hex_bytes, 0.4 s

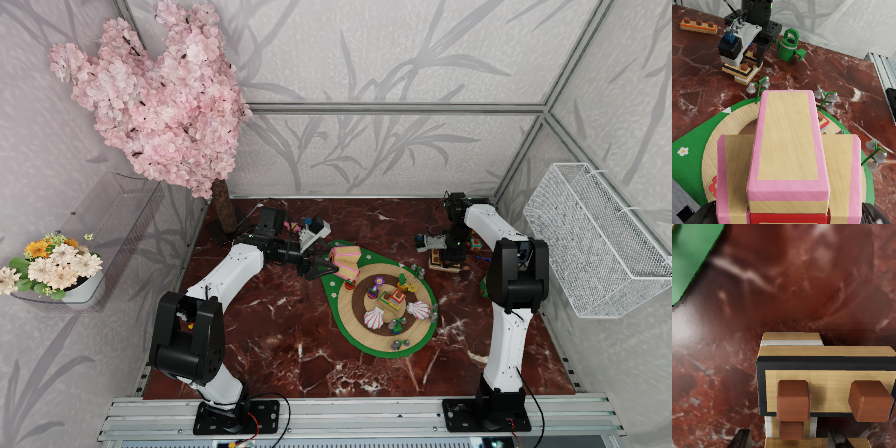R 357 838 555, -1 100 0, 16 0 99, 39. L -7 678 450, 94 35 5, 14 -24 -96, 67. Camera 882, 0 77 64, 100 0 0

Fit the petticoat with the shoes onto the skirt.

7FC7FB821800800800951802802803800800800AF7
